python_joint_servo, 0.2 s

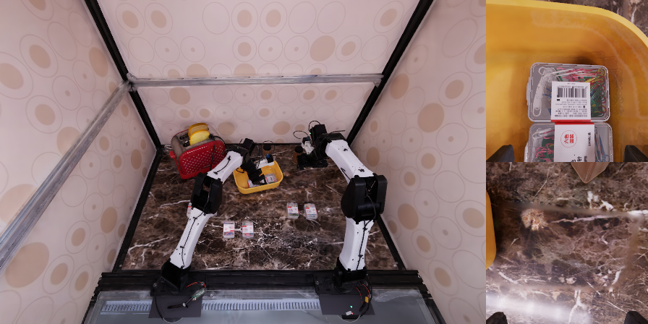R joints 7 118 110 -65 -3 -3, 460 -242 139, 28 8 -96, 17 -98 -4, 79. L joints -28 150 136 -58 33 42, 464 -36 50, 0 -61 -79, -96 -21 16, 81. Camera -140 57 880, 65 0 -76, 0 -100 -1
right.servo_j([0.124, 2.065, 1.917, -1.129, -0.049, -0.045])
right.gripper.move(0.079)
left.servo_j([-0.488, 2.611, 2.376, -1.005, 0.575, 0.733])
left.gripper.move(0.081)

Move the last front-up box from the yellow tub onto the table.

right.gripper.move(0.080)
left.servo_j([-0.491, 2.610, 2.356, -0.994, 0.572, 0.727])
left.gripper.move(0.082)
